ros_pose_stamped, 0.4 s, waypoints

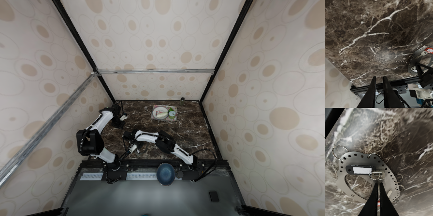R 161 148 17, 3 5 -100, 65 76 5, 6. L 278 307 135, -2 0 -100, -32 -95 0, 14. Camera -127 -60 903, 64 -1 -77, 0 -100 0
right_pose: {position: {x: 0.1609, y: 0.1480, z: 0.0170}, orientation: {x: 0.346, y: 0.938, z: 0.027, w: 0.005}}
right_gripper: {position: 0.0057}
left_pose: {position: {x: 0.2779, y: 0.3074, z: 0.1348}, orientation: {x: 0.987, y: -0.162, z: -0.009, w: 0.001}}
left_gripper: {position: 0.0140}

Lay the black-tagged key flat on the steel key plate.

right_pose: {position: {x: 0.1634, y: 0.1517, z: 0.0133}, orientation: {x: 0.350, y: 0.936, z: 0.039, w: 0.013}}
right_gripper: {position: 0.0198}
left_pose: {position: {x: 0.2773, y: 0.3073, z: 0.1348}, orientation: {x: 0.987, y: -0.162, z: -0.009, w: -0.003}}
left_gripper: {position: 0.0152}
